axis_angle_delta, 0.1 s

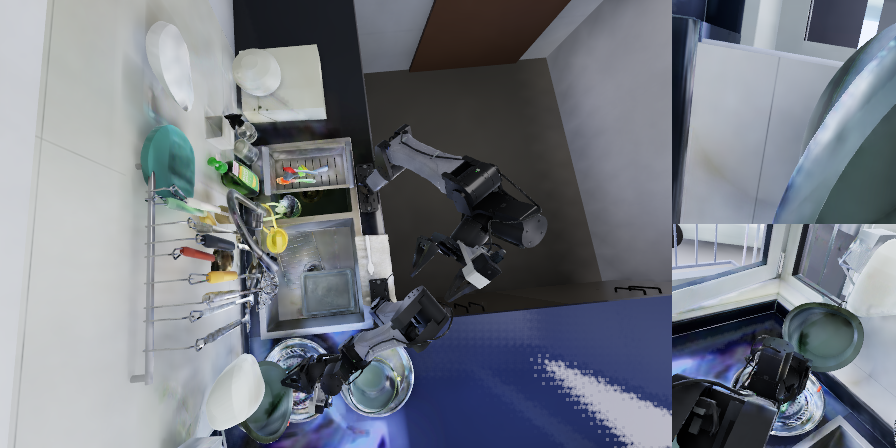R -36 124 517, 66 73 -19, 75 -62 22, 92. L 335 394 193, 95 23 -23, 19 17 97, 14. Camera 154 74 1065, -1 -16 -99, -100 9 0

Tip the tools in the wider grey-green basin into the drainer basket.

right rotation: 0.12 -0.58 -0.81 0.1; gripper: 9.2
left position: -0.7 -1.2 -2.6; rotation: -0.67 0.68 -0.29 6.5; gripper: 0.0
